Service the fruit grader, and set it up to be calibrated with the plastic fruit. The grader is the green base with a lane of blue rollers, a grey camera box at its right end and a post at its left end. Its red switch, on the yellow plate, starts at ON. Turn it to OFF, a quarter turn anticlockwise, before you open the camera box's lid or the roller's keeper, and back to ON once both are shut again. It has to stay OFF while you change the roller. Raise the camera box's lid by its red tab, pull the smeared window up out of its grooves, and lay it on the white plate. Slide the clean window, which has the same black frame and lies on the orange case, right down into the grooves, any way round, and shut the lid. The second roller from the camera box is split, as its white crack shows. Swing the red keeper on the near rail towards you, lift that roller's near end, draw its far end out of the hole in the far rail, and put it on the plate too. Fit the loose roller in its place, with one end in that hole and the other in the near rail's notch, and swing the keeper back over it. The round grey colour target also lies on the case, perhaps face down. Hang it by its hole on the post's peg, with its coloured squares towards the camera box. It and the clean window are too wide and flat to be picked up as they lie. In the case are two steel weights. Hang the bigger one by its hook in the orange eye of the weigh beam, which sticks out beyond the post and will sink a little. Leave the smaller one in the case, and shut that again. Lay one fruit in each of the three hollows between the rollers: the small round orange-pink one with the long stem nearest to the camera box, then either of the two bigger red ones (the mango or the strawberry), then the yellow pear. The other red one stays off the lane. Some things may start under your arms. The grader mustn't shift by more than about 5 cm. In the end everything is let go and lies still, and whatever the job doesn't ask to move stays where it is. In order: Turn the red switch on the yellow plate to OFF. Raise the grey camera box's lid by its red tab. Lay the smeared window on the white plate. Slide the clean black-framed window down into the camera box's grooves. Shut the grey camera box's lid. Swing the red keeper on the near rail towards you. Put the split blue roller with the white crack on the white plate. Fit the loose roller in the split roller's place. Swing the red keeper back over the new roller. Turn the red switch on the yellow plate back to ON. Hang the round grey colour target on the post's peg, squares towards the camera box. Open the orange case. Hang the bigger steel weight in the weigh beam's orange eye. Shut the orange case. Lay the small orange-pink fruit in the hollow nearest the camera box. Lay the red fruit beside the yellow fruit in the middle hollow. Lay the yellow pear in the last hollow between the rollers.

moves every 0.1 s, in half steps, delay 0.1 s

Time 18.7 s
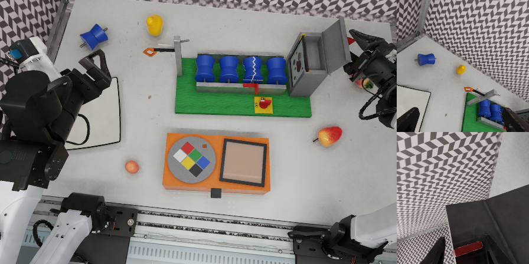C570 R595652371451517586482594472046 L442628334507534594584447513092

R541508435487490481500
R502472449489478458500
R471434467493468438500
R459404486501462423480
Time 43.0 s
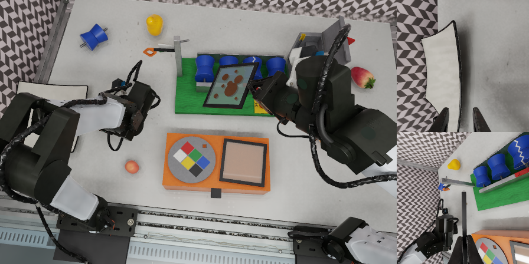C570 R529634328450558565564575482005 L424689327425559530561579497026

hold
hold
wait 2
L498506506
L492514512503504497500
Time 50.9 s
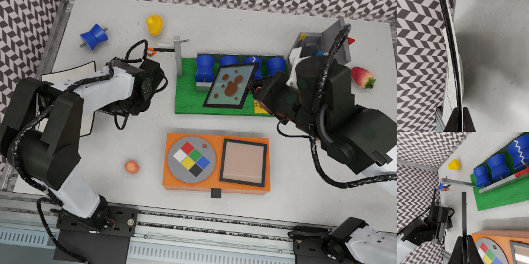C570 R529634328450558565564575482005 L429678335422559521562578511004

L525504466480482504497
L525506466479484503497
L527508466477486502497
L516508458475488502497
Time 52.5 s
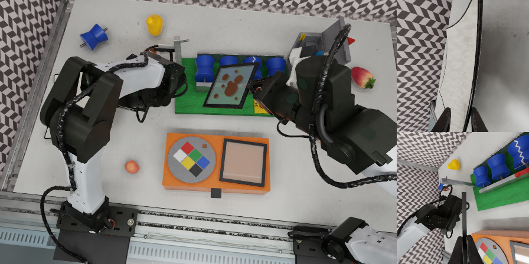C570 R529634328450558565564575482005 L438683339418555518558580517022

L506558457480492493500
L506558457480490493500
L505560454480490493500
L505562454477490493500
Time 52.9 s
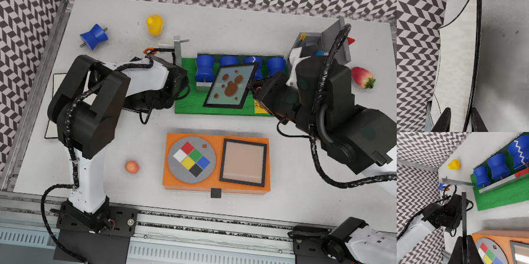C570 R529634328450558565564575482005 L440687340418555518558580517022

L504560453477492493500
L501550453477490493500
L498542453477490493500
L497536452477490493500
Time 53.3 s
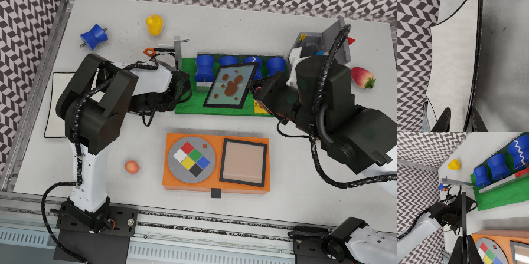C570 R529634328450558565564575482005 L441691340418555518557580517022

L497532452477490493500
L505530451477490493500
L511528451477490493500
L518526455477490493500
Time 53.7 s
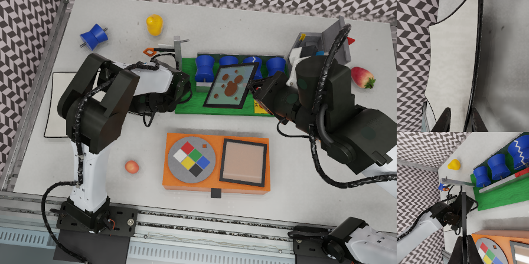C570 R529634328450558565564575482005 L441692339418554518557580517022

L523520459477490493500
L523510459478488492500
L518502455478488492500
L511494445477488490500
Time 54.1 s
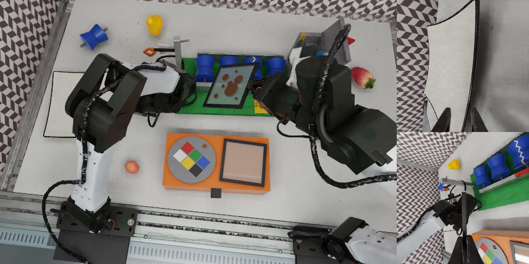C570 R529634328450558565564575482005 L444691340418553519556581516022

L505486440477488490500
L505480440478488489500
L505472443481486486500
L505480446483486486500
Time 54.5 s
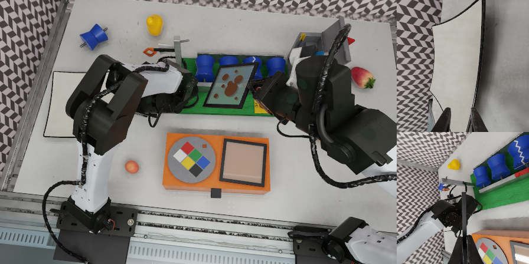C570 R529634328450558565564575482005 L445688338417552518555582514022

L502494449481486486500
L502506452481486486500
L504512453481486486500
L504512453481486486500
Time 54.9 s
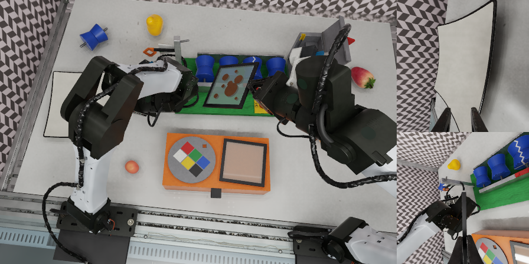C570 R529634328450558565564575482005 L445684337417552519555582515022

L504512456481486486500
L504512459482488487500
L505512464486490488500
L504514471489492491500
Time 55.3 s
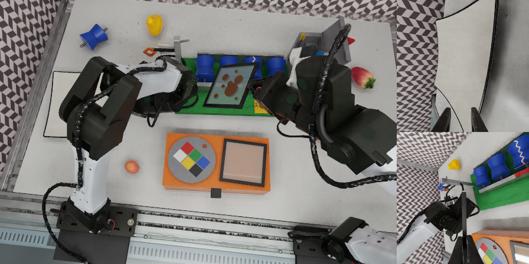C570 R529634328450558565564575482005 L445684335418555514556582513022

L504514480491492492500
L502512489495494493500
L502508494
L500504500
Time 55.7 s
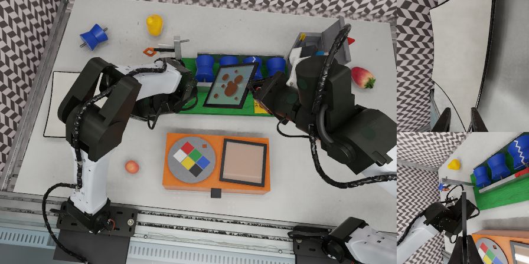C570 R529634328450558565564575482005 L445685331419558509559580511022

hold
hold
hold
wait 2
L485494514499504492540
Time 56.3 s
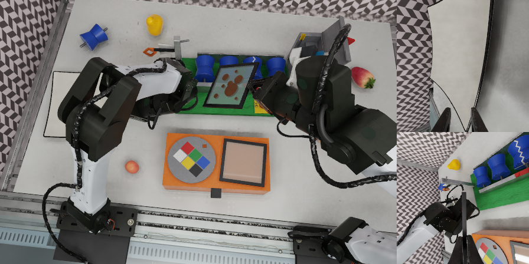C570 R529634328450558565564575482005 L446686331420559509559580511022

L472486523499508483540
L460474531498508475529
L458468535499508470509
L464476541499512467505
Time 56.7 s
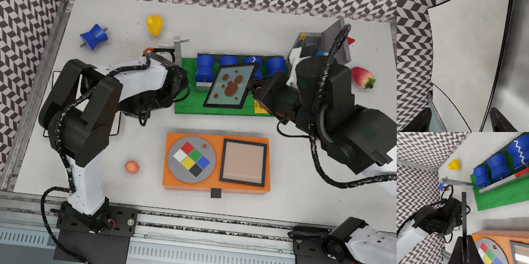C570 R529634328450558565564575482005 L440683333424565509566575512067

L470486540498514466500
L470494553499516462500
L469496566501516456500
L471500578504516453500
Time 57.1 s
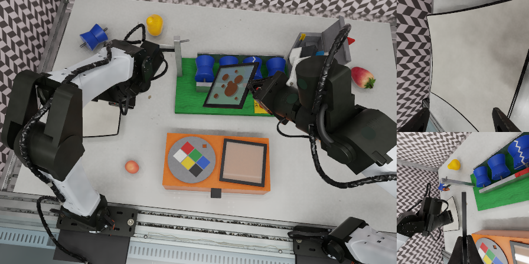C570 R529634328450558565564575482005 L433679338437577510577562511070

L478502589507516450500
L486500602509518450500
L489498607511518448500
L487506606509518447500
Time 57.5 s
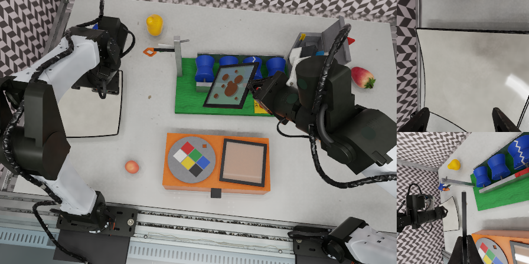C570 R529634328450558565564575482005 L425679347456589510590543511070

L486516602506518447500
L484516600508518448500
L484510603509518450500
L479510603513516455500
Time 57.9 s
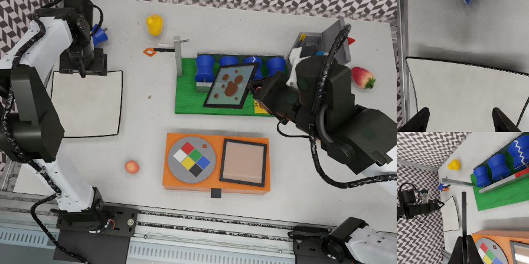C570 R529634328450558565564575482005 L420680359479597512598520510070

L474514602516514461500
L485532578514512472500
L498546554510512482500
L508554536508512488500
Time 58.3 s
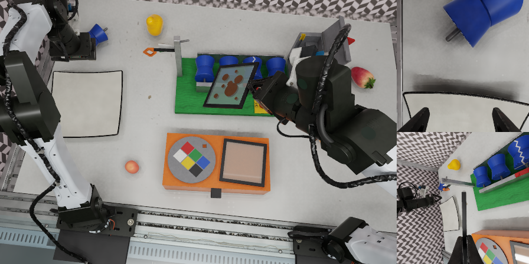C570 R529634328450558565564575482005 L414683370496599516599502510070

L508556533509510492500
L505556528510508495500
L503552527510508498500
L502546531510506498500
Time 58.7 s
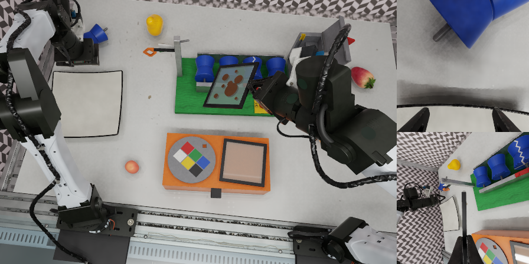C570 R529634328450558565564575482005 L415689370500599515600499508070

L501542533511506499500
L502542528510506498500
L502544523507506498500
L502536523507506498500
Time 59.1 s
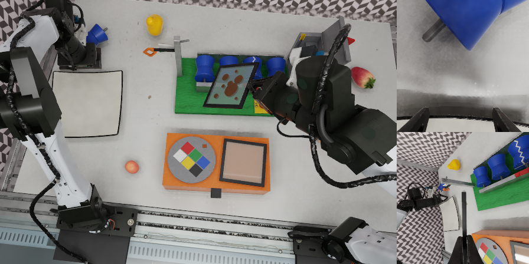C570 R529634328450558565564575482005 L415694370500599515600499508070

L500528524507506498500
L498520520508504499500
L497516513508502499500
L495516506508500499500
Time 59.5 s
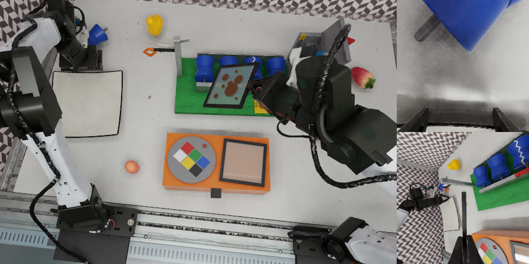C570 R529634328450558565564575482005 L415696370500599515600499508070

L494512498507498498500
L494506492505498497500
L492498488504496498500
L490496484504494498500
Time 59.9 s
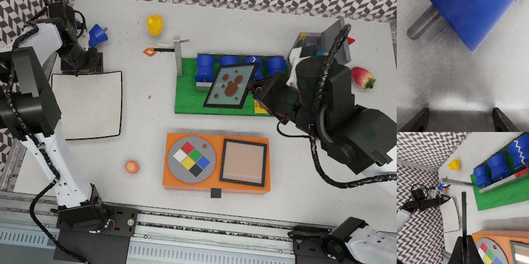C570 R529634328450558565564575482005 L415698370500598518600499508070

L492498482504494498500
L490500481503494497500
L490500481501494498500
L490500481501494498500
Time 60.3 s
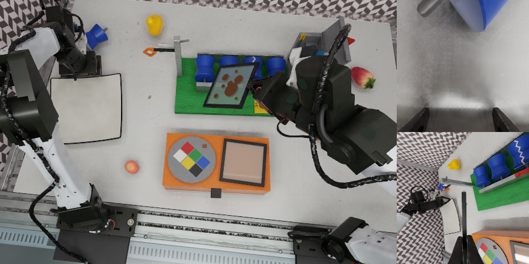C570 R529634328450558565564575482005 L415698367499598518599499511070

L490500481501494498500
L490502478
L490502478501494498500
L493502483
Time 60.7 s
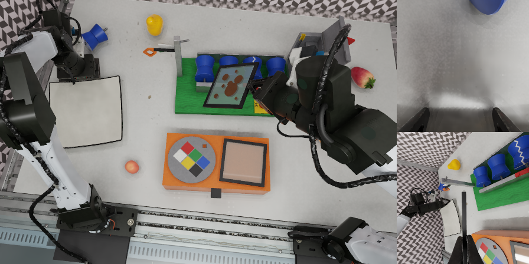C570 R529634328450558565564575482005 L414698364499598518599498514070

L494502492
L496502499
L496500499
L499498504498500499500
L501494508496502499500
L499474513
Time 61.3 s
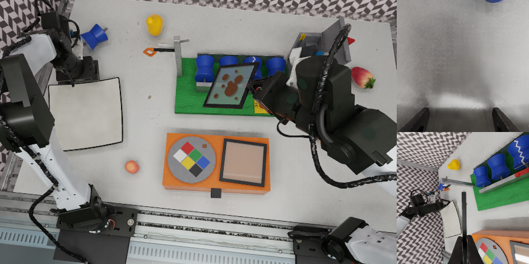C570 R529634328450558565564575482005 L414698362499598518599498515070

L500454518
L500436527508504499500
L501424533516506500500
L503404518527510500500
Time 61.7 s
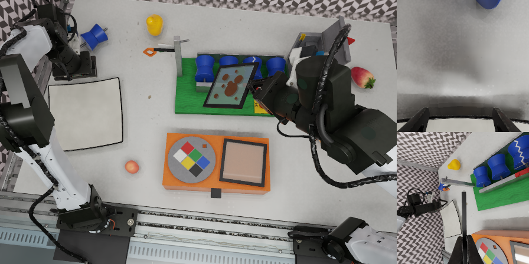C570 R529634328450558565564575482005 L414692361500599514599498515070

L506378511541514499500
L515360495552518498500
L519364482555522498500
L523374483556524496500
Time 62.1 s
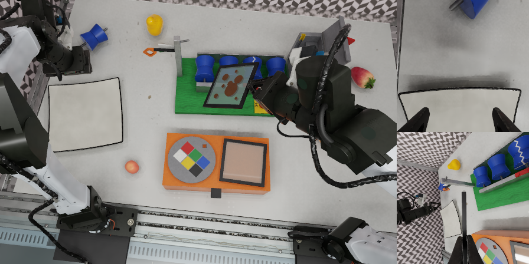C570 R529634328450558565564575482005 L415677357502596527599495511070

L525378487559526496500
L526376488561528497500
L528370490564528497500
L529364491564530497500
